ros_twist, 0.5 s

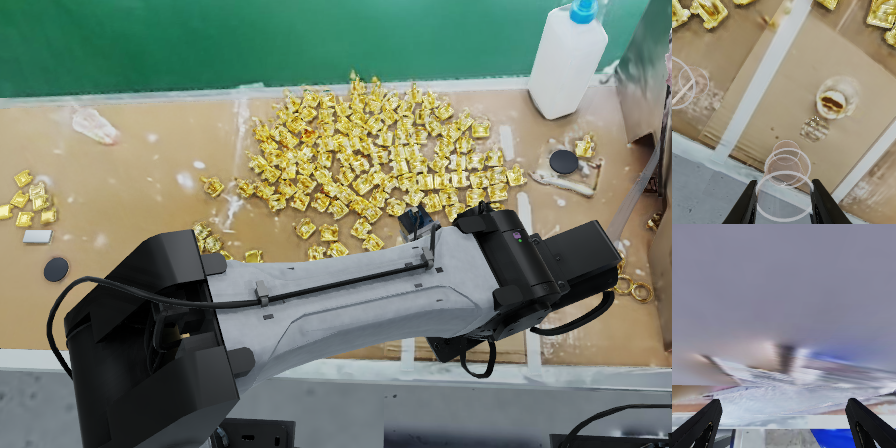R 111 -535 233, 84 -3 -54, 0 -100 5, 95. L 158 -42 66, 15 8 -98, 50 -86 1, 40. Camera 1 3 696, 39 14 -91, 5 -99 -13

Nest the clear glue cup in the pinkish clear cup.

right_twist: {linear: {x: 0.000, y: 0.000, z: 0.000}, angular: {x: 0.00, y: 0.00, z: 0.00}}
right_gripper: {position: 0.095}
left_twist: {linear: {x: 0.000, y: -0.001, z: -0.002}, angular: {x: 0.00, y: 0.00, z: 0.00}}
left_gripper: {position: 0.037}
